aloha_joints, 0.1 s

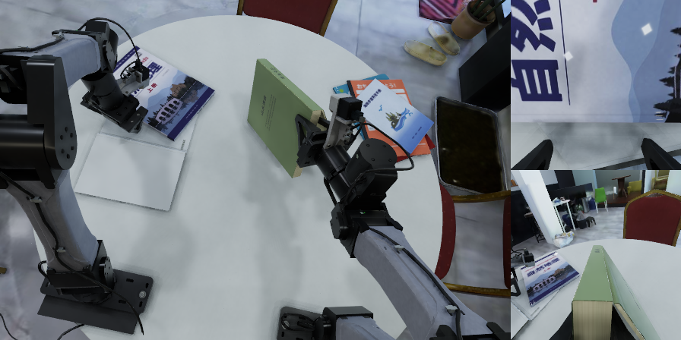R joints 13 72 30 30 -19 6, 367 -85 205, 82 54 -19, 50 -84 -19, 22. L joints 14 115 79 -50 4 32, 367 321 23, 7 -3 -100, -32 -95 1, 85. Camera -6 21 717, 42 -5 -90, 19 -97 15
[0.249, 1.999, 1.376, -0.879, 0.062, 0.566, 0.93, 0.235, 1.259, 0.532, 0.527, -0.337, 0.110, 0.24]

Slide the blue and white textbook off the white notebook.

[0.249, 1.999, 1.376, -0.879, 0.062, 0.566, 0.94, 0.255, 1.184, 0.620, 0.363, -0.324, -0.029, 0.12]
